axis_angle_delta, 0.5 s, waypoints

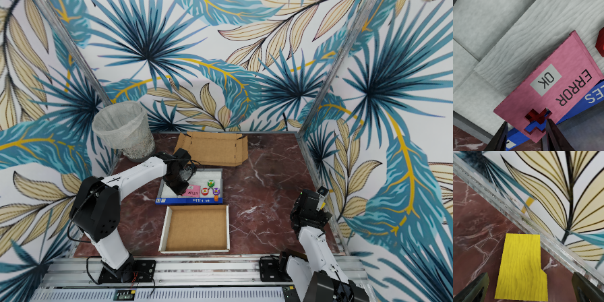R 224 -471 78, 44 -70 -56, -76 -62 18, 89. L 313 148 58, 2 1 -100, -68 -74 -2, 39. Camera -38 -64 798, 62 -1 -78, -1 -100 1

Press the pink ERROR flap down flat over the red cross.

right rotation: 0.19 -0.15 0.97 0.1; gripper: 9.0
left position: -0.4 -1.0 0.8; rotation: -0.01 0.76 -0.65 1.4; gripper: 3.9
